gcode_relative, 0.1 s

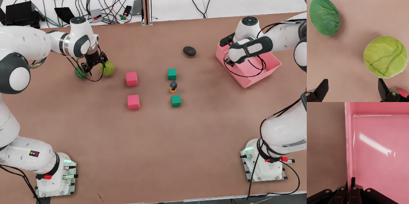R 518 -485 83, 5 -11 -99, 42 -90 12, 5. L 515 318 111, -7 1 -100, 57 -82 -5, 88. Camera -216 18 1115, 45 -1 -89, -7 -100 -2

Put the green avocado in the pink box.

T1 G91 G1 X0.0 Y0.0 Z0.0 A0.0 B0.0 C0.0 S0.0
T2 G91 G1 X9.0 Y20.7 Z0.6 A0.5 B-0.3 C1.6 S88.4
